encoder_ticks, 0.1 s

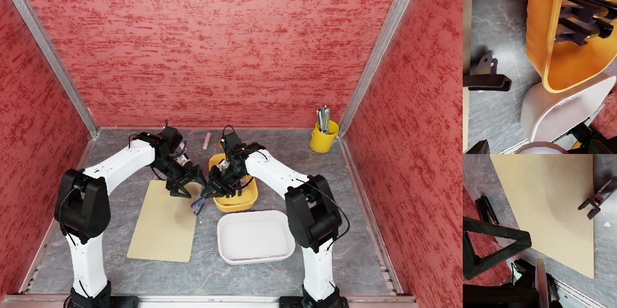R joints 31 114 91 -50 -44 50, 311 18 147, -17 70 -69, -27 -71 -65, 7. L joints -22 116 95 -63 39 -36, 335 52 134, -16 -61 -78, 24 -79 56, 69. Camera -128 -62 888, 63 0 -77, 0 -100 0
2403,3341,3084,1483,1543,2622,7,1794,3366,3134,1329,2487,1640,69

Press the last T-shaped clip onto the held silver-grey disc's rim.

2413,3269,3024,1458,1660,2346,0,1841,3291,3103,1314,2433,1704,70
